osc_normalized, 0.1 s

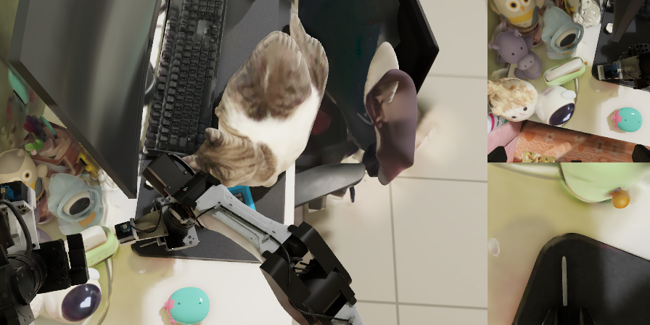R 382 138 17, 1 43 -90, 98 16 8, 19. L 275 278 307, 48 -1 -88, 2 -100 2, 95. Camera -2 30 1101, 43 -7 -90, -15 -99 0

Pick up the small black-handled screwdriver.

[0.000, 0.000, 0.000, 0.000, 0.000, 0.000, 0.63, 0.000, 0.000, 0.000, 0.000, 0.000, 0.000, -1.00]
